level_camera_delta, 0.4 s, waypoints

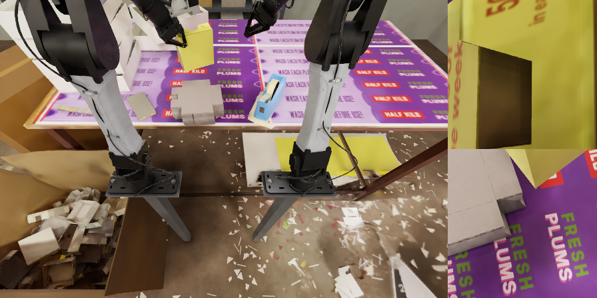R 79 287 644, -57 81 16, 21 -4 98, 31. L -135 318 649, 42 83 37, 41 19 -89, 44. Camera 557, 1 82 57, 100 -1 0

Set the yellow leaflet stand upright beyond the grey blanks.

R500500500500500500499 L504508509536515511495
